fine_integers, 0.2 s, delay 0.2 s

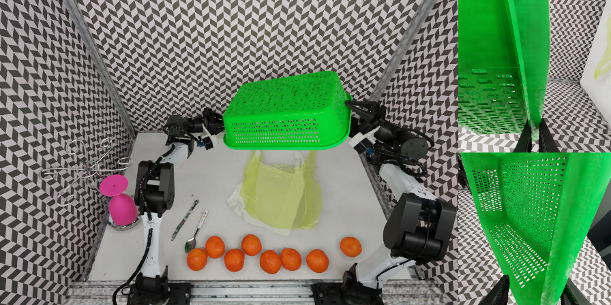R 396 -254 448, 43 87 25, -12 -22 97, 50. L 488 71 317, -1 -100 10, -7 -10 -99, 10. Camera -120 67 903, 63 1 -78, 0 -100 -1
39624,-25414,44787,3902,16863,21661,5026,48811,7063,31660,657,-20721,22810,951

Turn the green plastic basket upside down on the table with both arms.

40067,-31350,45760,5554,15356,21237,5026,47069,7771,34181,2081,-20662,23873,0
